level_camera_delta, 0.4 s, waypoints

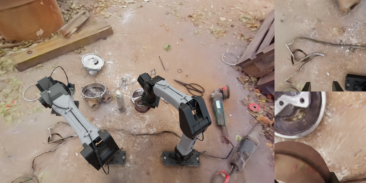R 80 803 427, -2 100 6, 95 4 -31, 29. L -317 666 316, -19 96 19, 98 19 1, 30. Camera 908, 1 84 55, 100 -1 0

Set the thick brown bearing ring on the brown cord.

R488517353492502496471 L500500500500500500499
